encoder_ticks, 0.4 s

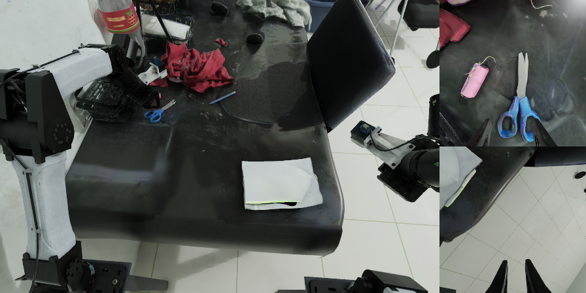R joints -5 58 55 -59 8 -55, 239 -355 187, 46 -18 -87, 63 -63 46, 21. L joints -3 134 111 -49 9 31, 524 254 52, 30 -18 -94, -58 -82 -3, 46. Camera 3 -30 615, 53 6 -84, 7 -100 -3
1989,2703,2669,1382,2141,1420,21,2010,3569,3312,1486,2156,2396,46

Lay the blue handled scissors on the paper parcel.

1675,2983,2914,1197,1855,1314,22,2007,3605,3281,1529,2172,2411,46
